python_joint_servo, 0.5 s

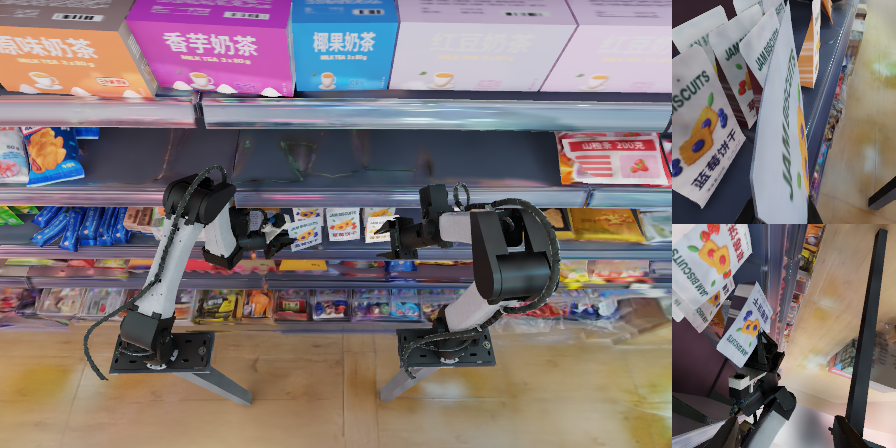R joints 4 90 31 -13 -40 90, 254 -183 241, 20 66 -73, -94 -7 -32, 54. L joints -20 156 52 71 46 27, 351 50 100, 29 -88 -38, -95 -30 -2, 24. Camera -181 -45 1111, 49 -3 -87, -2 -100 2
right.servo_j([0.075, 1.570, 0.543, -0.220, -0.693, 1.572])
right.gripper.move(0.054)
left.servo_j([-0.355, 2.721, 0.909, 1.238, 0.810, 0.464])
left.gripper.move(0.024)

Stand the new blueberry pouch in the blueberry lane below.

right.servo_j([0.075, 1.570, 0.543, -0.220, -0.693, 1.571])
left.servo_j([-0.356, 2.865, 1.109, 1.166, 0.789, 0.434])
left.gripper.move(0.014)
